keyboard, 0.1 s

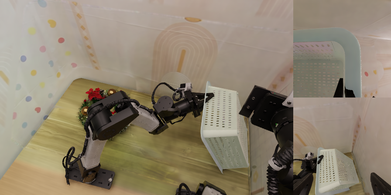R 287 311 221, 40 46 79, 89 1 -46, 94. L 245 529 406, 91 -33 25, -37 -92 11, 3. Camera 801, 0 80 60, 100 0 0

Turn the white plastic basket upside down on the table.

L> f3 x3
